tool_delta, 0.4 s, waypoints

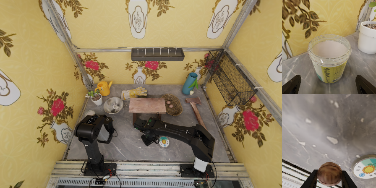R 42 819 253, -1 100 -3, 85 3 53, 37. L -378 838 423, -79 20 57, 59 1 81, 88. Camera 890, -2 77 63, 100 2 0

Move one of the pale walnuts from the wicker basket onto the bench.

R547460539498512487495 L500500500500500500501
